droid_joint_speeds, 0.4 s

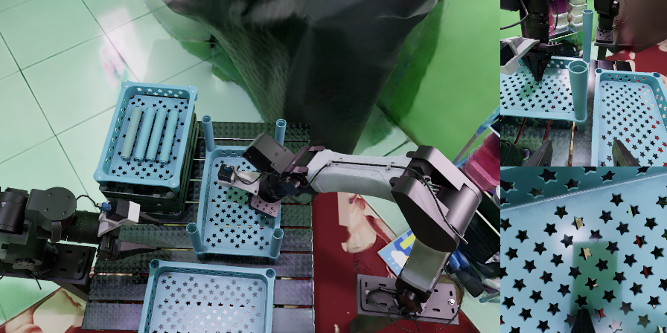R joints 60 102 61 -27 -9 -19, 174 -48 48, 6 41 -91, 99 -17 -2, 0. L joints -84 31 19 -13 -2 -1, 31 134 169, 12 -90 -41, -99 -13 -1, 52. Camera -223 -80 950, 48 4 -88, 10 -99 1

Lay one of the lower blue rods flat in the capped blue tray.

[0.00, 0.00, 0.00, 0.00, 0.00, 0.00, 1.00, 0.02, 0.97, 0.02, 1.48, -0.01, 0.00, 0.45]
